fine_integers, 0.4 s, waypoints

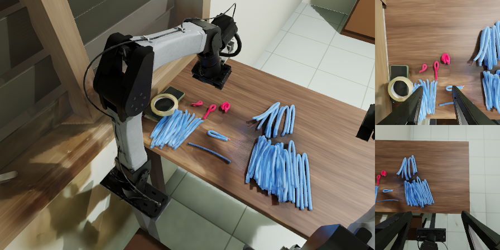R 270 -261 308, 48 2 -88, 2 -100 -1, 92. L 382 181 152, 36 0 -93, -1 -100 -1, 53. Camera -191 -83 734, 52 33 -79, 54 -84 0
27008,-26078,30794,-30323,-287,-7741,9220,38164,18105,15225,-30851,193,-5746,5333

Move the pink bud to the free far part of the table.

27009,-26078,30796,-30322,-287,-7742,9220,43877,14095,4995,-30905,24,-5021,5276
